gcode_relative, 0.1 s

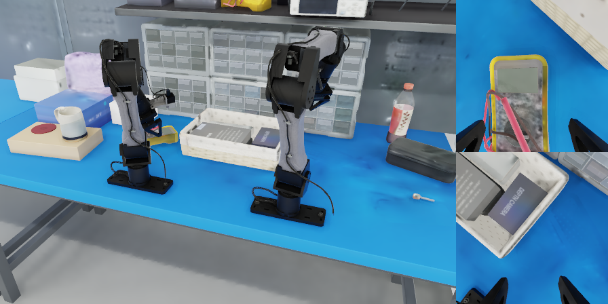R 257 -215 211, 32 31 -89, 61 -79 -5, 55. L 247 304 77, 42 -17 -89, -70 -68 -20, 91. Camera -820 -332 635, 83 28 -48, 32 -95 0

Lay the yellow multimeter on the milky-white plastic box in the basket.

T1 G91 G1 X0.0 Y0.0 Z0.0 A0.0 B0.0 C0.0 S54.5
T2 G91 G1 X-0.2 Y-0.3 Z-0.1 A0.0 B0.0 C0.0 S92.0
